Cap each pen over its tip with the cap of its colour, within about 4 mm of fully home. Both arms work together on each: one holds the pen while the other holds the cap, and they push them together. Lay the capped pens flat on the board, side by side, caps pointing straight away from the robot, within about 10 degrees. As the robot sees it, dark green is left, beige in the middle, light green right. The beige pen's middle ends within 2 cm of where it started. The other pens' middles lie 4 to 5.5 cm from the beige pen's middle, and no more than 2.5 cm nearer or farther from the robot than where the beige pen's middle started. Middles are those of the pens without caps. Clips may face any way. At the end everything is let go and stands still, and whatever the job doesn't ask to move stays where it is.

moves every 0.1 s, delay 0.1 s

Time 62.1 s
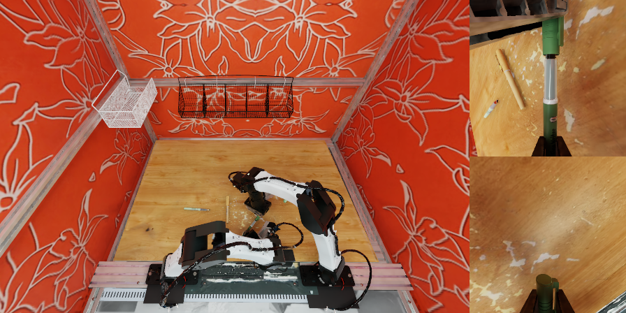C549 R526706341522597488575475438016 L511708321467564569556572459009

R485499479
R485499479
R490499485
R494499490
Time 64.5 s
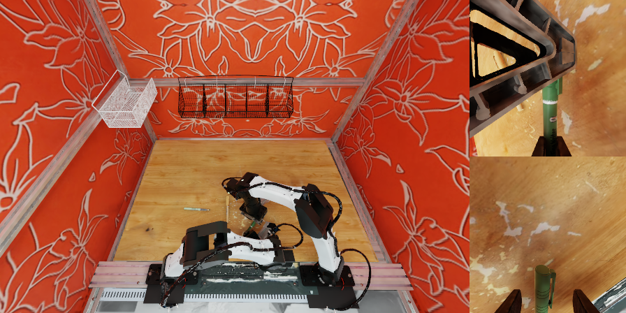C549 R522704336521597486576475440045 L511709321467564569554573459009

R521480531 L501497500
R528482532502500499500 L496491504498497495492
R535485532502500500500 L490484508495494492492
R547492534504502503500 L475480520490485484492
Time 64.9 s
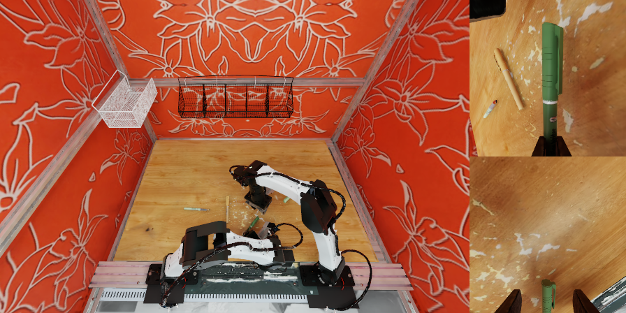C549 R529699347519597486574477437045 L510707322467566568557571459009

R556494537507504506500 L463480530486478477492
R562504539510505508500 L453489538484472470492
R561513544513505509500 L453497540484470464492
R554521544514504509500 L458510538487471460492
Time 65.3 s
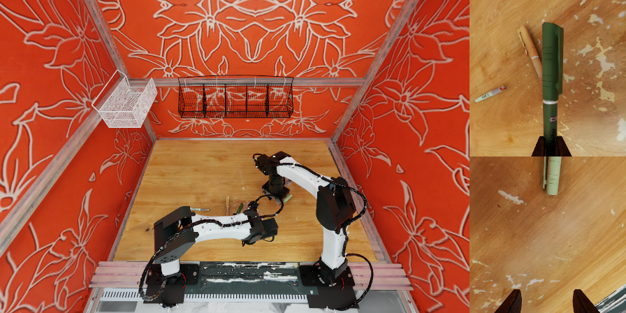C549 R550698356511599489568484429045 L491700334468582547585547475009

R549523545515503509500 L466518538491473459492
R533521538514501507500 L481526531496480464492
R521519532512499506500 L495530527499487469492
R507512523510498505500 L510530521502496478492
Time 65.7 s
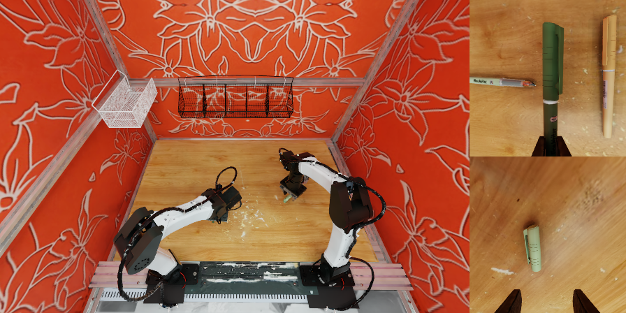C549 R567704365505600497564494423045 L473707343483594529598517505009

R499507516507497504500 L518528517504501484492
R497504511506498503500 L521523516505504489492
R498503508504499502500 L518522515505504493492
R498503507504499501500 L515515514504503495492
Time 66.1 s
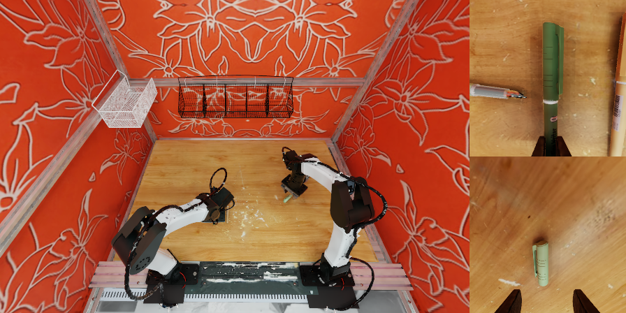C549 R566705366503600500566498425045 L475715343491595529600507506009

R499503506503500501500 L512508513505503495492
R499503505 L511502512504503496492
R500502503 L509502509503503497492
R500501502 L508502509503502497492
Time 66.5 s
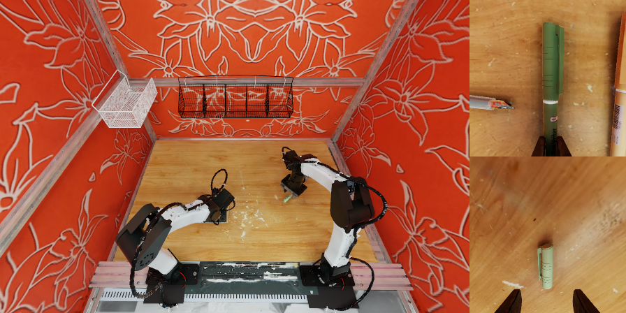C549 R566706368503600502566500425045 L476717344493595530600506506009

L508502509503502497492
L507502507503502498492
L504501505
L502501503
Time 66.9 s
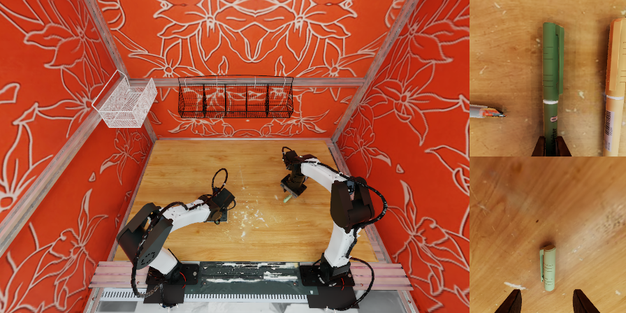C549 R566706368502600502566500425045 L478717346495595532600503504009

hold
hold
hold
hold
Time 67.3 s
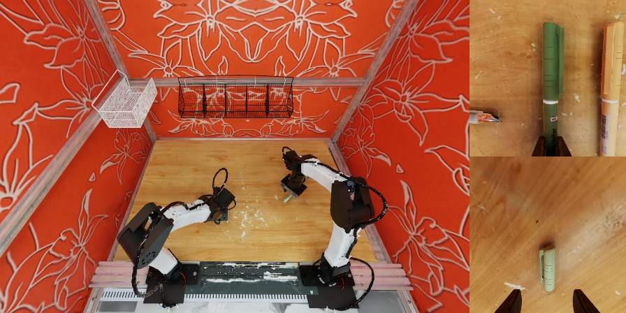C549 R566706368502600502566500425045 L478717347496594533600503504009

hold
L499500499499500500534
L499500499499500500534
L499500499499500500524
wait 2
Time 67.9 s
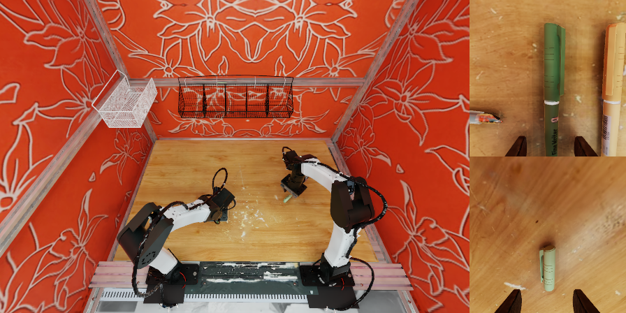C549 R566706368502600502566500425045 L478717347496594533600503504042

hold
L500497500
L500494501
L501486502
L502478503
L502470505501503499500
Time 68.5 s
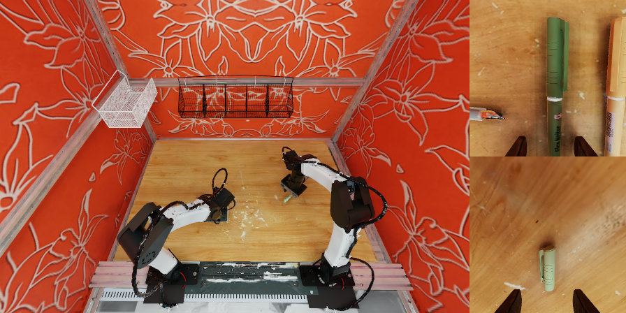C549 R566706368502600502566500425045 L477717346494595530600505504042

L501464507503506498500
L492465507502519498500
L484470506501531499500
L475480507501546500500
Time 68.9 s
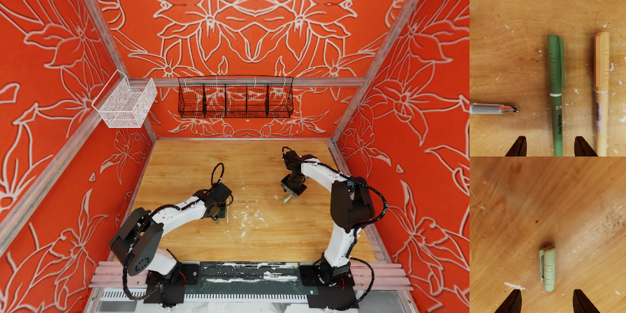C549 R566706368502600502566500425046 L474708348499595531600503493042

L472490505501558500500
L471501502500567501500
L474504500500573501500
L478504500501577499505
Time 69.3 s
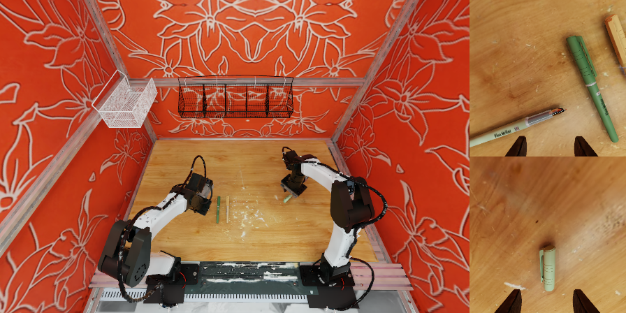C549 R566706368502600502566500425046 L461707351513596525585503447042

L478502502502579498505
L479496507505576496500
L478493507506573495500
L485493502505560495500
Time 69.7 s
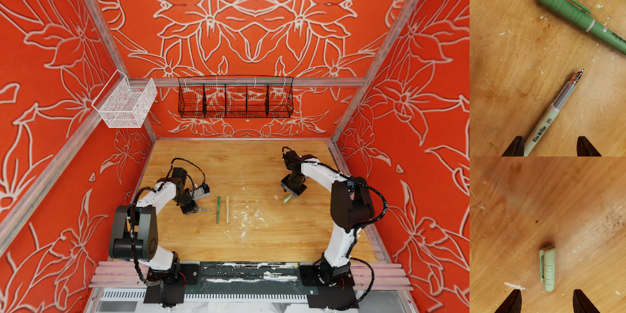C549 R566706368502600502566500425046 L451710352525596510537500407046

L492493498504547495500
L502493493502531495500
L506493495501519495500
L507493497500510496500
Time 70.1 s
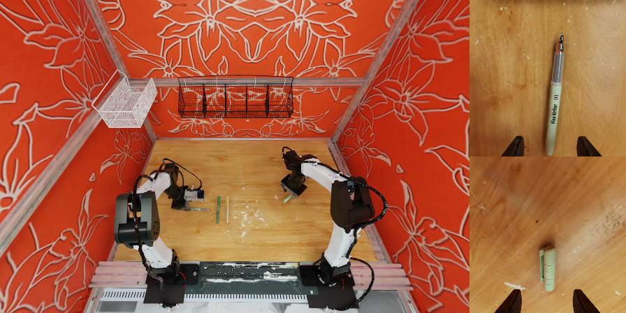C549 R566706368502600502566500425046 L447710352528596503501503400046

L507493499500505496500
L506494501500503496500
L506494501500501496500
L506495501500501497500
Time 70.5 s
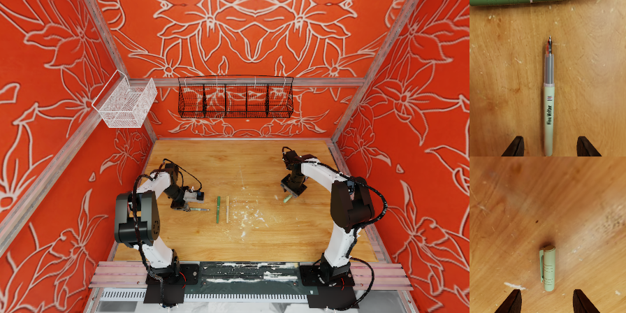C549 R566706368502600502566500425046 L448709352530595502496503400046

L504497500
L502498500
hold
hold
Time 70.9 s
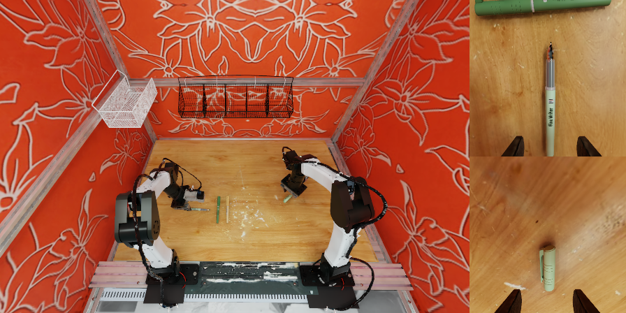C549 R566706368502600502566500425046 L448708352532595502496503400046

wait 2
R500503500 L500504500
R501506500 L500506499
R502514499 L500514499
R502521498 L500522498
R502527497 L501527497
R501529498 L501527498
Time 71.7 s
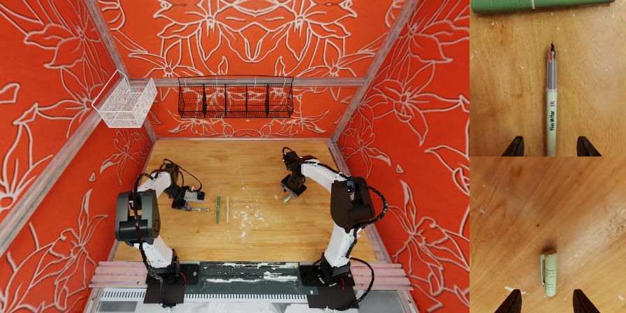C549 R566708368502600504565501424046 L448712351532595501496502400046

R501525500 L500520501
R501523499 L500514502
R501520497 L500509501
R501518495 L500507499
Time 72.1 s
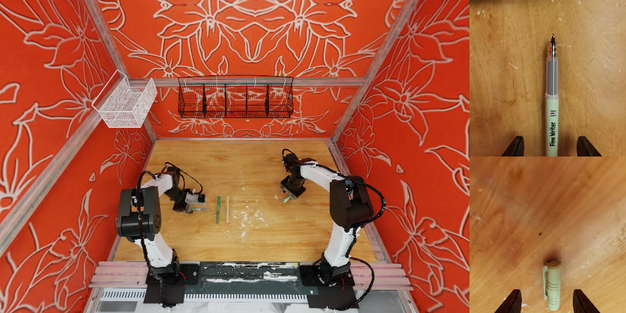C549 R566711370502600506565503424046 L448716352532595502496503400046

R502516494497500499500 L500506497
R502516493496500499500 L501506496
R502516493496500499500 L501505495
R502515493496500499500 L500505496
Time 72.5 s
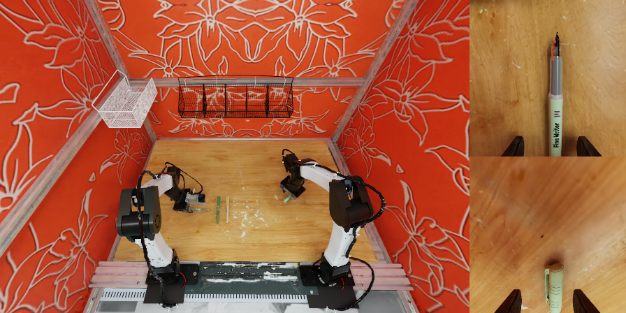C549 R566712370501600506565504424046 L448717352532595502496503400046

R502513494497500499500 L500503498
R501508496
R500503499
hold
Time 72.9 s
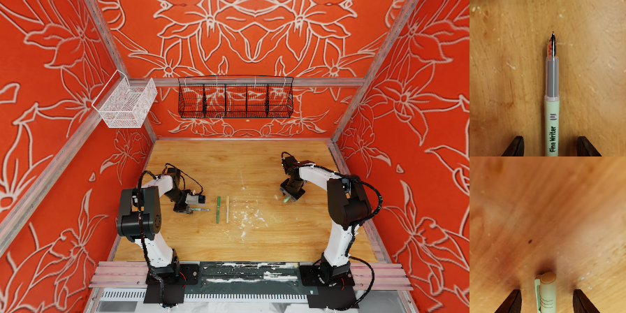C549 R567715368502600503565501424046 L448717352532595502496504400046

hold
hold
hold
R500500499499500500460 L500500499499500500460
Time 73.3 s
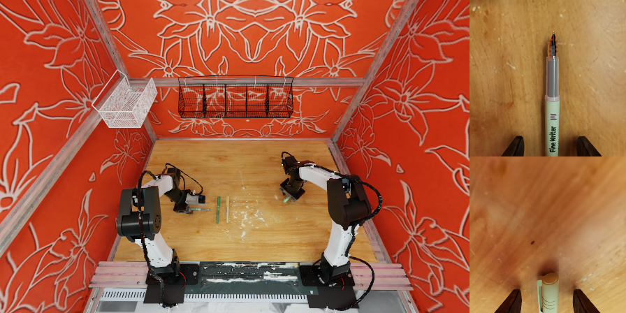C549 R566715368502600503565501424046 L448717352532595502497503400046

R500500499499500500460 L500500499499500500460
R500500499499500500476 L500500500500500500475
R500500499499500500486 L499500500500500501492
R500499500500500500486 L499500500500500501492
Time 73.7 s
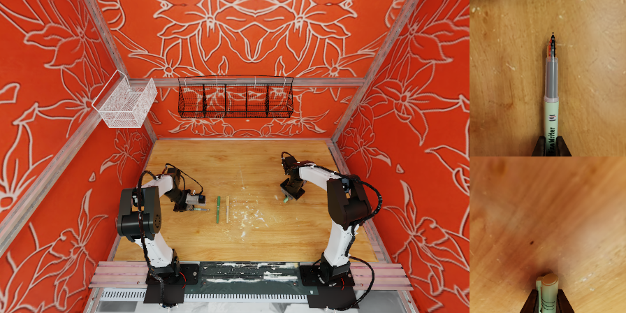C549 R567715368502600503565501424016 L449717352532595502497503400010

R500499500500500500486 L500500500500500501492
R500497501 L500498500
R500495501 L500496501
R499488503 L500490501
R499481504 L500484502
R492474503502499502490 L502478502499499501492
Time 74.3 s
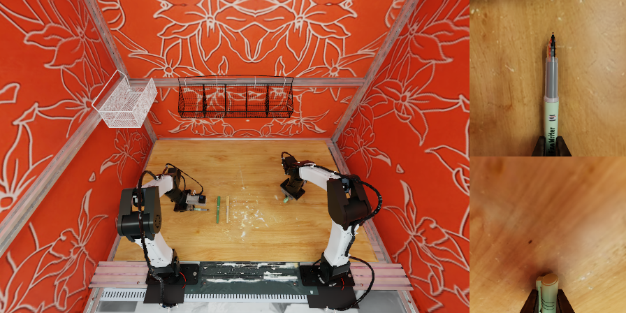C549 R567714368502600502565500424016 L449717351532595500496501400010

R485471501504498503490 L504473503499496501492
R466471495508496507490 L518472497495489501492
R448468492513495510490 L530474489491482500492
R431471490517494515490 L545478482486474499492
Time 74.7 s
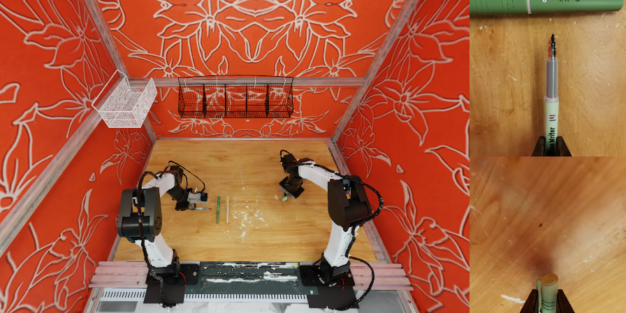C549 R560709367500600505568504427016 L454713349532595497502496400009

R424479489518494517490 L553482478482466497492
R422486491518495519490 L559484474479461494492
R420487495519496520490 L561486472477457491492
R428485497518498520490 L563483476478455488492
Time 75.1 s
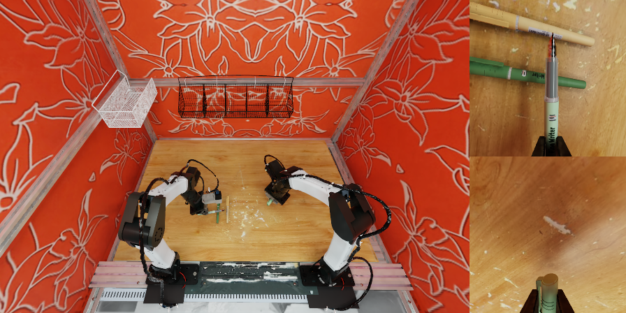C549 R538708359486598516574521436016 L472710340534593487530476407009

R435482499517499519490 L565481480480455486492
R452482501514501516490 L564480484483457484492
R464482501512502512490 L562480488485459483492
R476483502509502509490 L549487497489466485492
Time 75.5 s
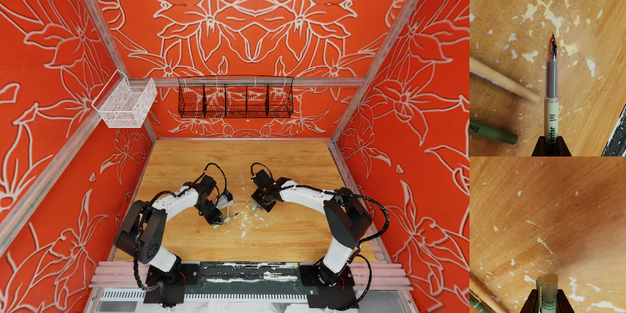C549 R523708355475594523573534440016 L490708329547587484559456432009

R482483504508502507490 L539492505493473486492
R488483506508502506490 L525493512498482489492
R491483507507502506490 L517490514501489492492
R493484507507502505490 L512487515504494493492
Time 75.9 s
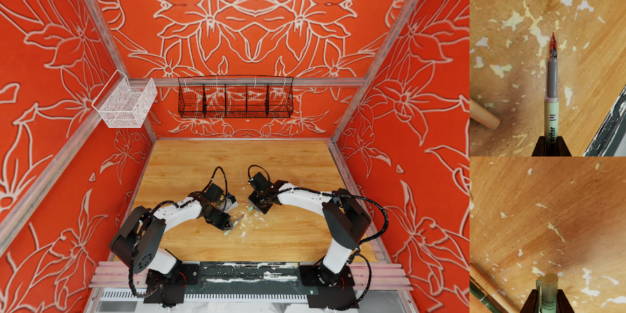C549 R520708354473593525571536440016 L497710328554583487569447450009

R493483507507501505490 L510487512505497494492
R493483507507501505490 L508487510505499494492
R493483507507501505490 L508488509505500495492
R494485506506500504490 L506489507505500495492
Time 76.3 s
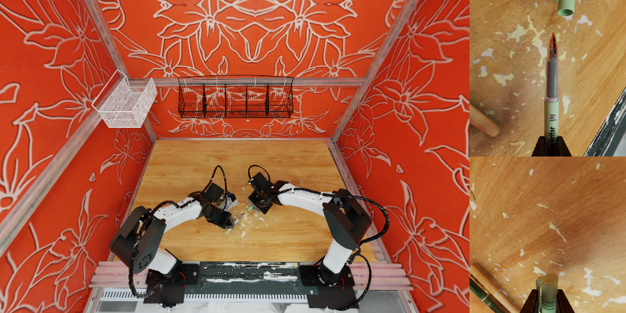C549 R520706355472592527570539440016 L498709329557582489569446452009

R495490504504500503490 L505491506504500497492
R498497502 L503494505503500498492
L501497502
L501499502
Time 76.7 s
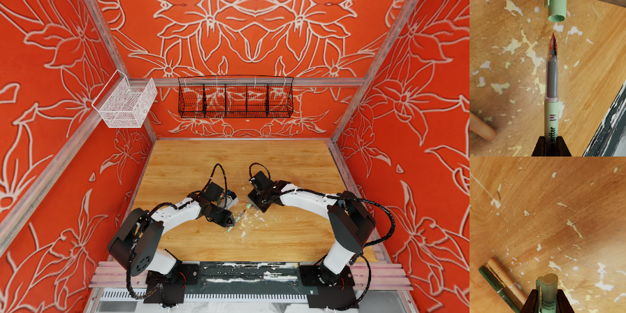C549 R519704356469590531569543442016 L499707330559580492568446450009

L501499501
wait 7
R498501499 L500498501
R497501499 L500497501
R497501498 L499497500
R497500498 L499499499
R498500499 L498500498
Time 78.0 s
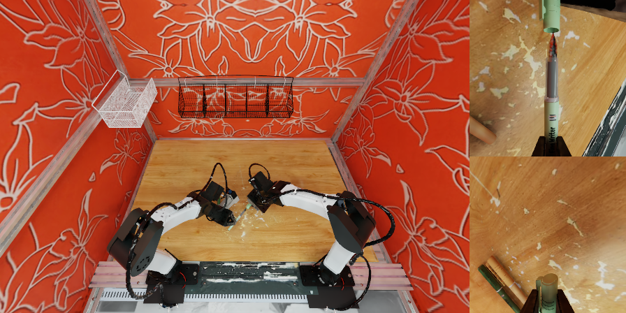C549 R518704355469590530569543442016 L500706331560580493567446449009

L498501498
L498501498
L498501498
L498501498
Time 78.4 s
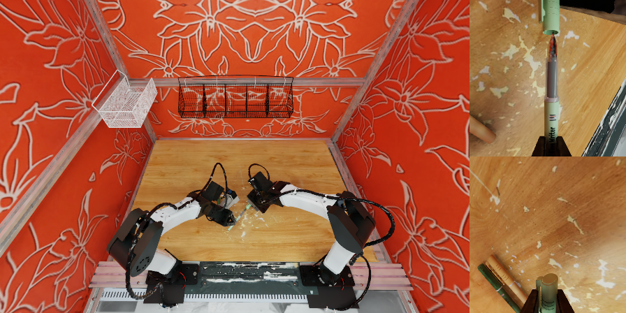C549 R518704355469590530569543442016 L500706331559580492567446450009

hold
hold
hold
hold
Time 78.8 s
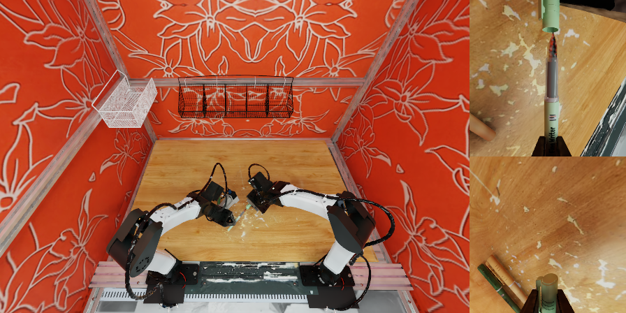C549 R518704355469590531569543442016 L499706330559580492567446450009

R498500500
R498500499
R497500498500499500490
R496500497
R494500495500498500490
R492500493 L500502500
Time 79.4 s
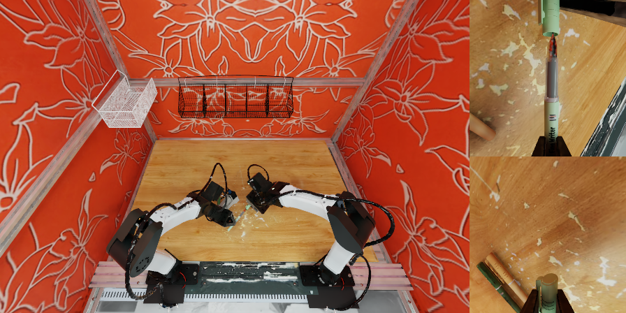C549 R517704354469590531570543443016 L499706330559580492567446450009

R488500489 L500503501
R485500486 L501504502
R483500482 L502503503
R484501482 L502503503
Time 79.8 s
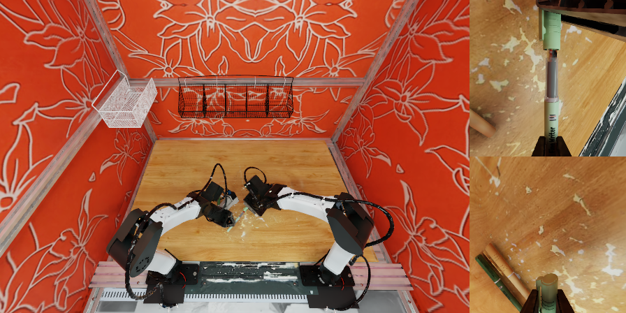C549 R513704350468590530570543444016 L499706330558581491568446451009

R486501484 L502503502
R487501484 L501503502
R491501489 L501503501
R495501495 L501503501
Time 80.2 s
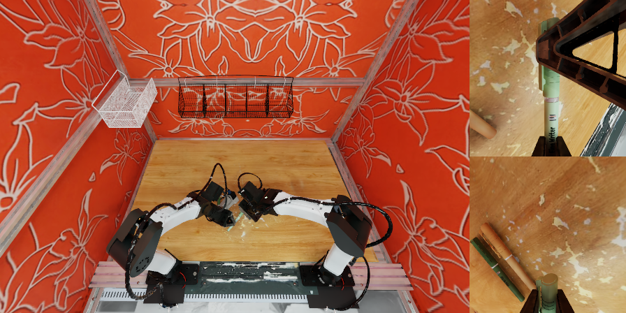C549 R509703345469590531570543443016 L499706330559581492568446450009

R498501499 L501502501
R499501501 L501502501
hold
R498501500
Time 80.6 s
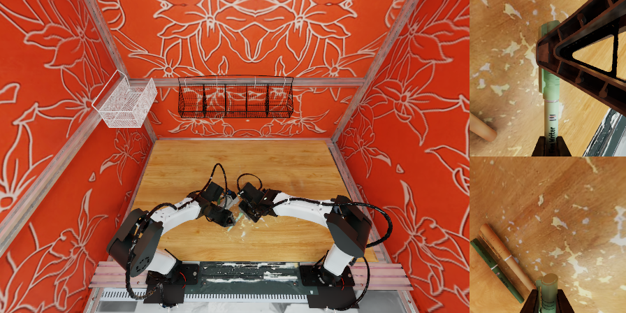C549 R509703345470590532570543443016 L499706331559580492567446449009

R498501499
R497501499
R497501499
R497501499
R498500500
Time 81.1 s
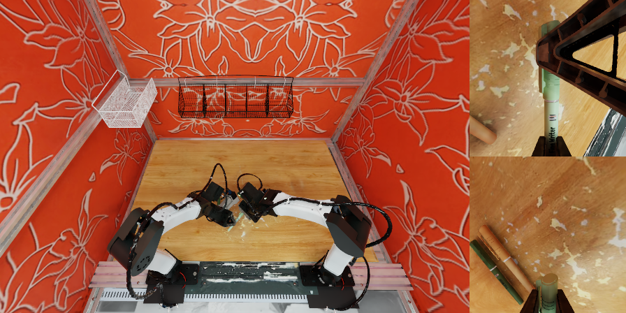C549 R509704345470590531570543443016 L499707331559580492567446449009

R498499500
R498499500
R498499500
hold
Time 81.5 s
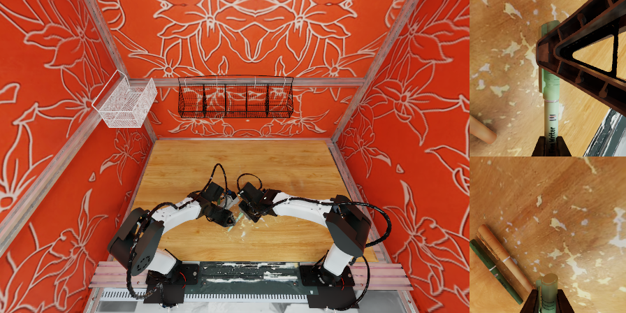C549 R509704345470590531570543443016 L499707330559580492567446450009

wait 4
L500500500500500500538
L500500500500500500538
L499500500500500500527
R503501501
R504502501
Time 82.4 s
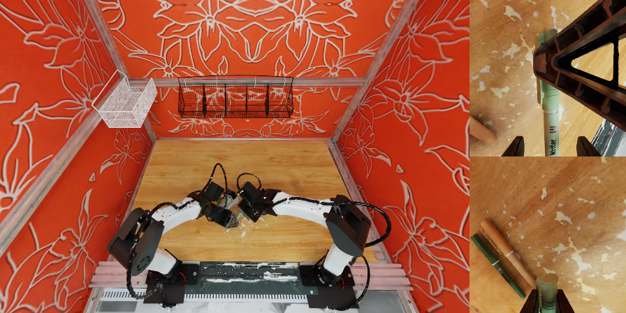C549 R508703345467590529570544443016 L500707331559580493567446450046

R504502501 L499500498
R504502501 L499500498
R504502501 L497497497
R503502501 L495493495
R503502500 L488487492
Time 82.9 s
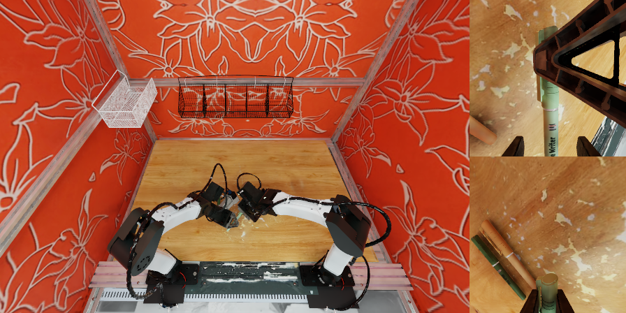C549 R508703345468590530570544443016 L499706330559580492567446450046

R502502499 L483482488
R501502501499497498490 L478480486
R500503503498495496490 L475482481
R497504510495488492490 L466484479499502503500
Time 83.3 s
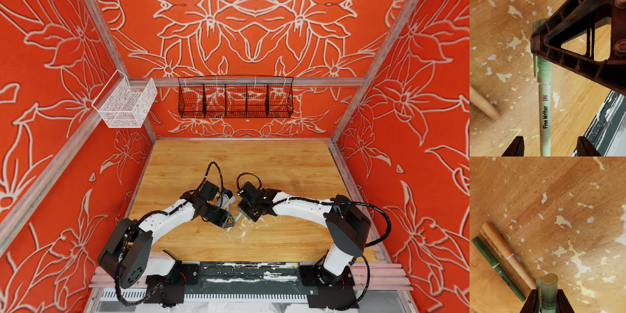C549 R508704346469590530571543445016 L494700329560580496568447449046

R493503516493482489490 L459485477501503506500
R492503521492476486490 L444485478506503512500
R496505519490472483490 L432485479510503518500
R500507515490469480490 L419490482515503524500
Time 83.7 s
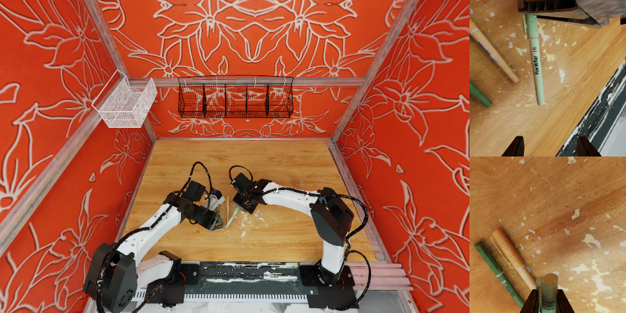C549 R502704355474594522584533457016 L479694325555584503572455447046

R502508512490467478490 L412493484518504529500
R506509509490468477490 L415498485518506530500
R509511508491469477490 L420500485516507529500
R514516503493476479490 L440504486511509524500
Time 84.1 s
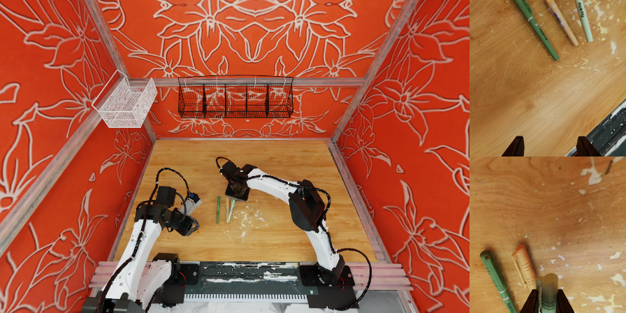C549 R495706364485598513597517484016 L452691324532591526583487445046

R518520499493481482490 L457508488507510519500
R520520494494488486490 L479513490503511512500
R516518495495493491490 L491517491500509507500
R513512496496497494490 L497514494499506504500
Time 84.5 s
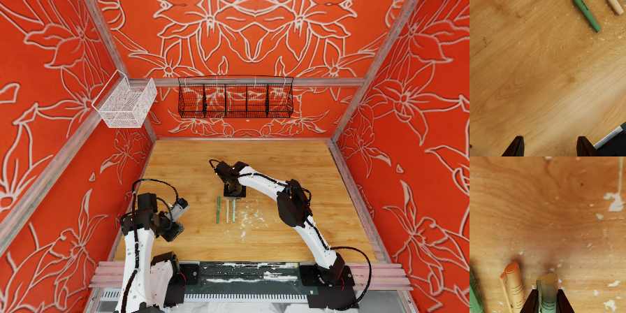C549 R497712364496599509600504499016 L442694322521593530580501440046

R511510496496499496490 L497507498500504503500
R510510496496500496490 L497502500501502502500
R510510495496500496490 L497501500
R510509496496500496490 L498502499
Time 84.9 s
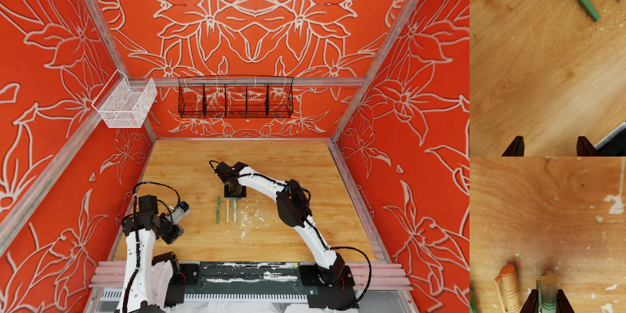C549 R497712364496599509600504500016 L442695321520593530578503438046

R510509496496500496490 L498501499
R509509496496500497490 L498501499
R509509496496500497490 L499501499
R509508496496501497490
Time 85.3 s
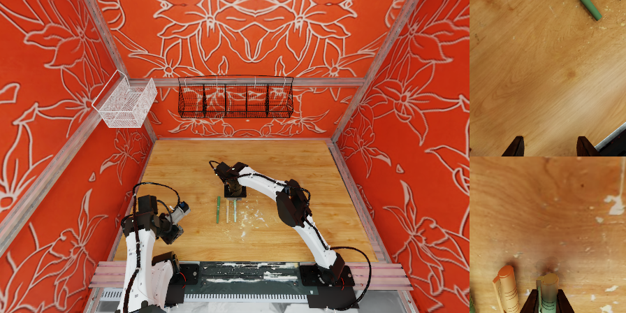C549 R497713364497600509600503501016 L442695321520593530578503438046

R507505496497501498490
R505502496497500498490
R502500496
R501499497
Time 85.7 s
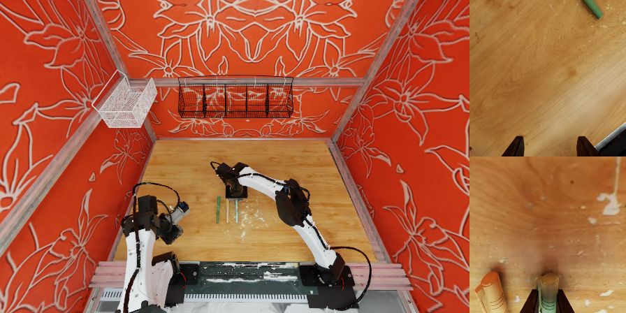C549 R499715364499600506600501500016 L442696321519594530578504438046

hold
R498499500
R498499500
R497499501
